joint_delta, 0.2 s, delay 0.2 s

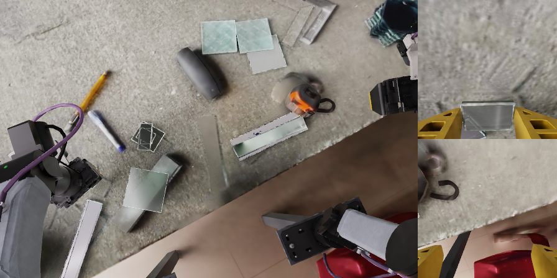R joints -48 83 71 -66 -9 -35, 212 -428 148, 24 -5 -97, -21 -98 0, 69. L joints 3 99 62 -52 0 -19, 294 242 36, 2 0 -100, 36 -93 0, 38. Camera 149 -1 755, 19 -7 -98, -36 -93 0

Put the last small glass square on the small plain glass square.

R500500500500500500501 L342591692367501364462
